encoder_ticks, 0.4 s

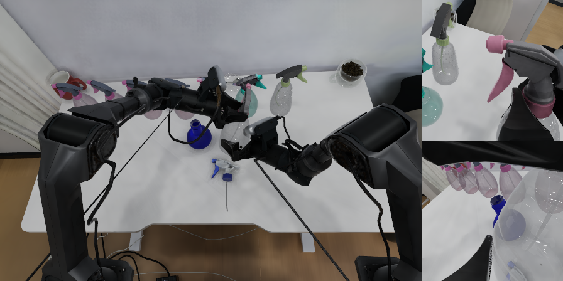R joints 31 131 -47 -18 -58 28, 373 -5 162, 61 69 -39, 57 -72 -39, 84. L joints -16 130 -87 -78 58 105, 403 -22 246, 0 -89 -46, -95 -14 27, 33. Camera 2 -1 850, 47 9 -88, 0 -100 -10
2398,3544,1516,1849,1383,2368,84,1863,3532,1063,1158,2712,3244,33

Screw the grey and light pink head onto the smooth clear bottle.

2401,3546,1518,1857,1368,2364,43,1867,3529,1067,1160,2717,3247,50
